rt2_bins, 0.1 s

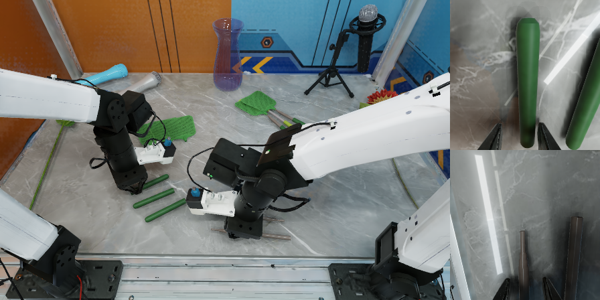R 103 -17 20, 3 26 -96, 99 -13 0, 29. L 211 222 19, 1 0 -100, -84 -54 -1, 31. Camera -157 -1 541, 68 1 -73, 1 -100 0

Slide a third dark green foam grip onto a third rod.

0 128 128 128 128 128 128 173 128 128 128 128 128 128 167
